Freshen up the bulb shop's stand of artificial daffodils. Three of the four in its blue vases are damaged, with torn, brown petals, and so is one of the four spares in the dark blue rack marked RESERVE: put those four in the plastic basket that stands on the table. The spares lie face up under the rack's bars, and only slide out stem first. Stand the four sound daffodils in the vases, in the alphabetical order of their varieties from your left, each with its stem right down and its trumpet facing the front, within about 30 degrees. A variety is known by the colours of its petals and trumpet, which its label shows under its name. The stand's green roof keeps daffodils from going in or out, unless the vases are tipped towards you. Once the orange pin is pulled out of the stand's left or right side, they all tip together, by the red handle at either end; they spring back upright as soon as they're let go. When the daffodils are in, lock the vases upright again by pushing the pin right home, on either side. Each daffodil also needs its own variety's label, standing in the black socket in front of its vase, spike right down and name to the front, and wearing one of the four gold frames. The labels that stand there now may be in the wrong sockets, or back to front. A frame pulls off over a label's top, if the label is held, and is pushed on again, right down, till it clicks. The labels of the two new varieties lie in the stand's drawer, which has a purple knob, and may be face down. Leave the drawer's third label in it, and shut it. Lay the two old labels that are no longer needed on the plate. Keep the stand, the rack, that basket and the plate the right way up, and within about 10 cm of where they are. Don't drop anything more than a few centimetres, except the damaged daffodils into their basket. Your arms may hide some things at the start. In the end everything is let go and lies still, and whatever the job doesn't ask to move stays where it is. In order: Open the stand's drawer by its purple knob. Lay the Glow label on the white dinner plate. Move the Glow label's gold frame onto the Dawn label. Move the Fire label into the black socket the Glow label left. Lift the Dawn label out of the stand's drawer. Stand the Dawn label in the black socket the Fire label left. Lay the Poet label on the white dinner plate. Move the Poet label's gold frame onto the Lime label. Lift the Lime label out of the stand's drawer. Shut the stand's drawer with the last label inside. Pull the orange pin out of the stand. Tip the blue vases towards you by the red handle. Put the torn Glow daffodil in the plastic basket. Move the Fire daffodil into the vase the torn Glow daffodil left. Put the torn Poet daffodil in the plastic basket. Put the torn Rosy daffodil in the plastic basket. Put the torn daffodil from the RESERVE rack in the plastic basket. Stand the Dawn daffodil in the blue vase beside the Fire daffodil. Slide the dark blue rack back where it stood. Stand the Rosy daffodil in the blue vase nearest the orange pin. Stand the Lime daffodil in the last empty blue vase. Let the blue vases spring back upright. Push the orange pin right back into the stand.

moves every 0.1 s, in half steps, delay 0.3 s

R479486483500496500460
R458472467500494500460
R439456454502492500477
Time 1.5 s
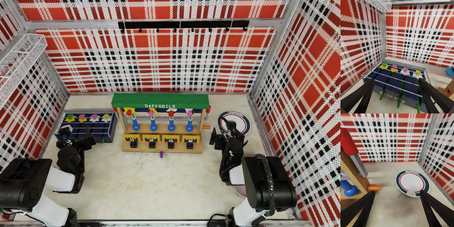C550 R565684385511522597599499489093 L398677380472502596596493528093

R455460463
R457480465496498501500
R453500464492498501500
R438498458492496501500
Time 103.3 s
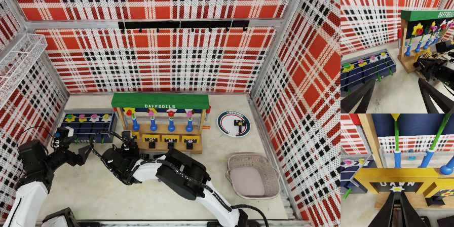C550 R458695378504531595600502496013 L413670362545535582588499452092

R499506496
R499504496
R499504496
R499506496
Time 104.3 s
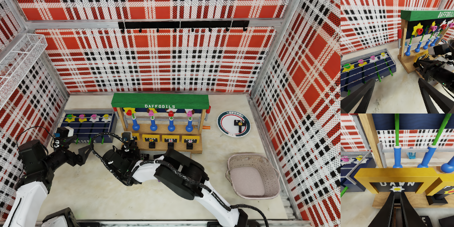C550 R458697378504531595600501495013 L413670362545535582588499452092

hold
hold
R502506500498500498490
R502512502
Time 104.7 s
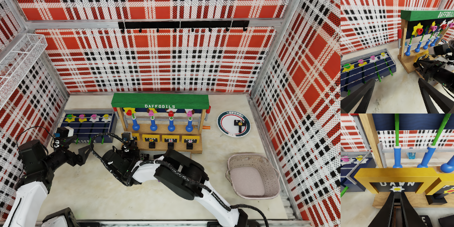C550 R458697378504531595600501495013 L413670362545535582588499452092

R505516505496502499490
R505522505495502497490
R505528505493502497490
R505528505493502495490
R505520505493502495490
R505516505493500495490
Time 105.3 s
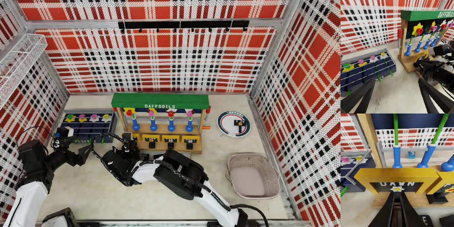C550 R458698378505531595600502494013 L413670362545535582588499452092

R505512503495500495490
R505512503495500495490
R505512503495500495490
R505512503495498495490
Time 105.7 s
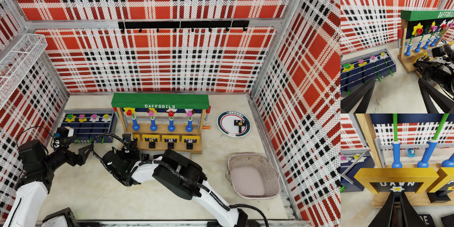C550 R458699378506532595600502493013 L413670362545535582588499452092

R505510503
R502508502
R500506500
R500504500
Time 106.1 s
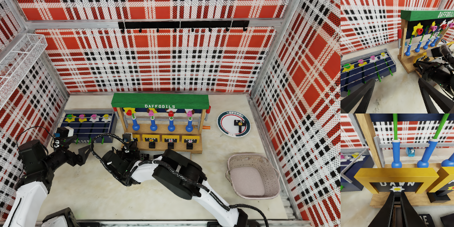C550 R458700378506533594600500493013 L413670362545535582588499452092

R500506500
R500504500
R500506500
R500504500
R500504500
R500504500
R502504500
R502504500500500500518
R502504500500500500518
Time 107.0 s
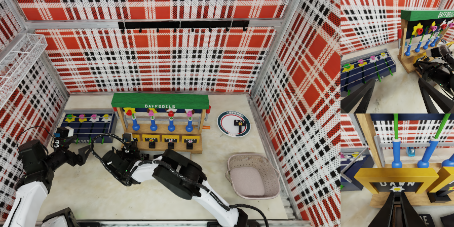C550 R458700378506533594600500494013 L413670362545535582588499452092

R502504500500500500515
R502504498
R502504498
R502504498
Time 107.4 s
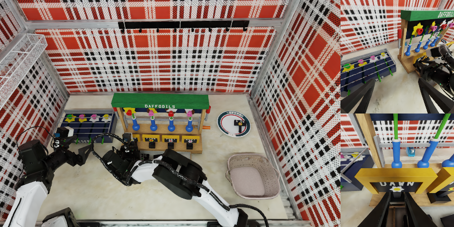C550 R458700378506533594600500494029 L413670362545535582588499452092

R499500482500498498500
R495498468497494496500
R497492458497492496500
R495486448497492494500
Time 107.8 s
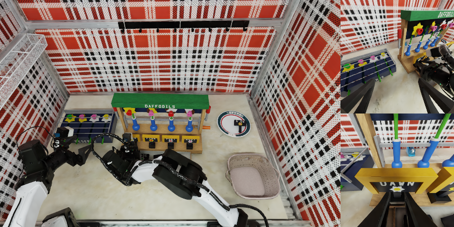C550 R458700378506533594600500494029 L413670362545535582588499452092

R500472429499498496500
R508454417500506498500
R536444449503508508500
R565432487509510515500
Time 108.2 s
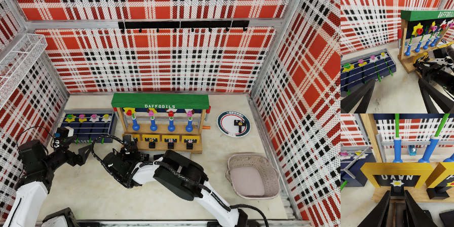C550 R458703373503536593600496498030 L413670362545535582588499452092

R586440517511510516500
R560446528514510520500
R549448524514504520500
R545446516514500522500
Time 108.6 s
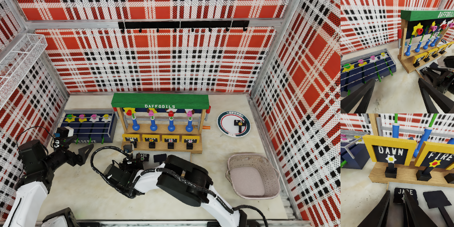C550 R467703365504541591600491499030 L413670362545535582588499452092

R559444512514498522500
R561438514516498524500
R563436513518498523500
R554438509518496523500
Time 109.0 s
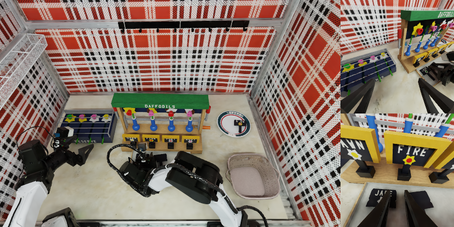C550 R480706366505542591599490500030 L413670362545535582588499452092

R528436511518498523500
R518436511520498523500
R514438510520500521500
R521442504518500519500
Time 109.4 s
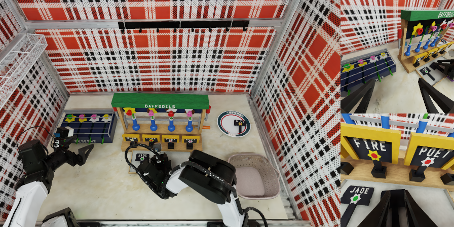C550 R494706365502542591600491502030 L413670362545535582588499452092

R517440507518502519500
R512440510518502519500
R508442511518502519500
R508446509517504517500
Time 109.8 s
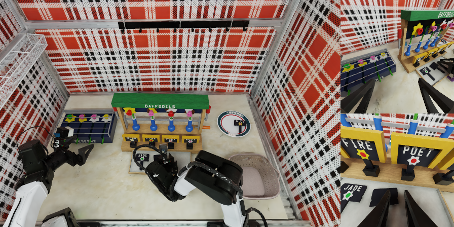C550 R499705364499541591600492505030 L413670362545535582588499452092

R506446509517504517500
R506446509517504517500
R508446511515504518500
R502448512515506518500
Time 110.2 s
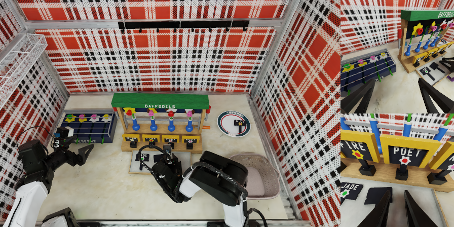C550 R501704364497540592600493506030 L413670362545535582588499452092

R496448513515506518500
R492450512515506518500
R492452512515506516500
R494452511515506516500
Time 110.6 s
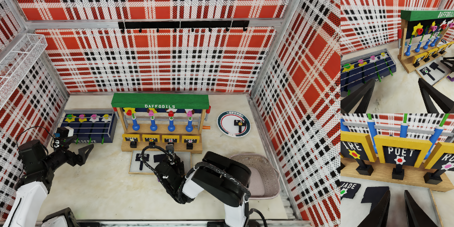C550 R503704364497540592600493506030 L413670362545535582588499452092

R494452511513506516500
R496458511513506514500
R497468509510506510500
R501484506507504505500
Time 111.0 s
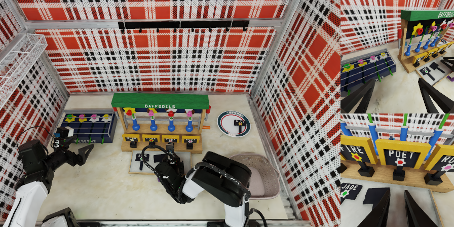C550 R503702364496538593600496506030 L413670362545535582588499452092

R500494502
hold
hold
hold
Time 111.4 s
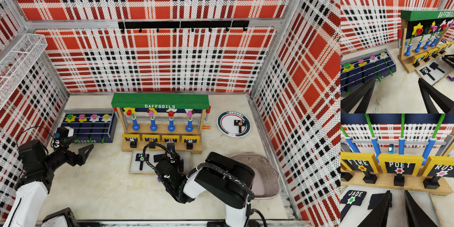C550 R502698365496533594600501504030 L413670362545535582588499452092

hold
R501506518498504498500
R502508532500508498500
R502510536500508498500
R505522532497506494500
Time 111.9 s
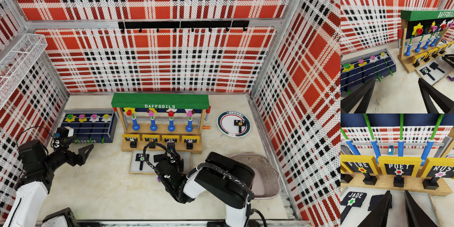C550 R502697365496532595600501503030 L413670362545535582588499452092

R504522526497506494500
R502518524497504496500
R500514522498504498500
R501516520
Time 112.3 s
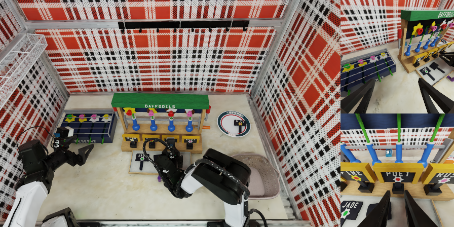C550 R503698371501532595600501499030 L413670362545535582588499452092

R501516520497504496500
R501518518
R500518514
R502518510
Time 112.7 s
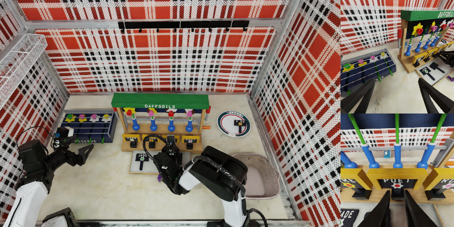C550 R503698374504531595600501496030 L413670362545535582588499452092

R499516506
R498514502
R496514503
R498514502
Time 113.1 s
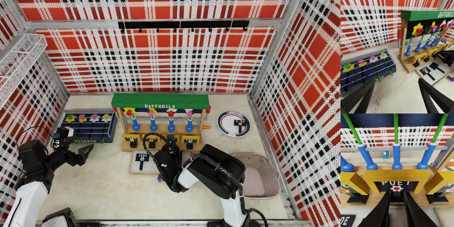C550 R503698376505531595600501495030 L413670362545535582588499452092

R498514502
R498512500
R498510500
R496506501
R496504501
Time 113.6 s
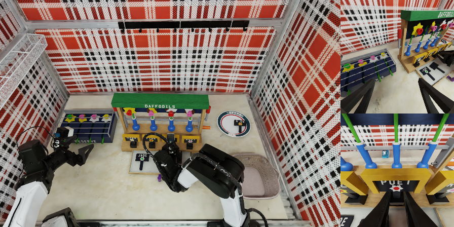C550 R503699376505532595600500494030 L413670362545535582588499452092

hold
hold
hold
hold
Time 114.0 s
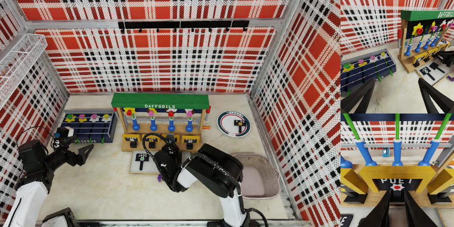C550 R503700376505533594600500495030 L413670362545535582588499452092

R502500500500502502470
R502500500500502502470
R500500500500502502488
R500500500500502500488
R502500500500502500488
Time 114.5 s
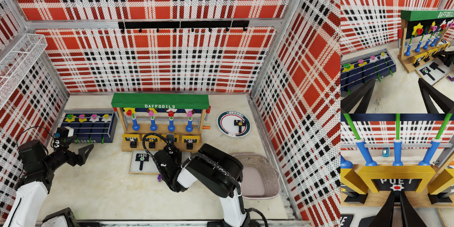C550 R503700376504533594600500495013 L413670362545535582588499452092

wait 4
R500496502
R501492504502502502490
R503482506503502504490
R503474506505502507490
R503464506508502509490
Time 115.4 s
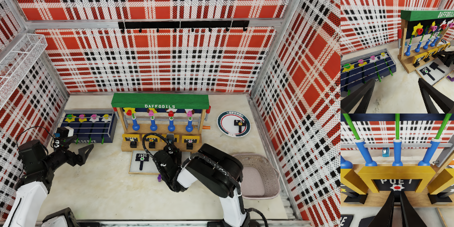C550 R503700376505533594600500495013 L413670362545535582588499452092

R503454506508502511490
R503442506508502511490
R503432506508502509490
R503442506507502507490
R503456506505500507490
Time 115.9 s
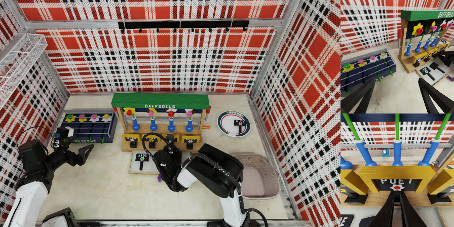C550 R503697376505532595600501494013 L413670362545535582588499452092

R503470504505500505490
R504478501
R502478500
R502478500
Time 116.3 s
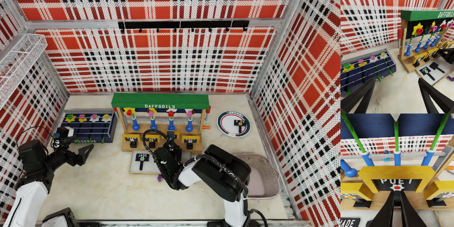C550 R503694377505531595600503494013 L413670362545535582588499452092

R502482500
R502490500
hold
R504504497
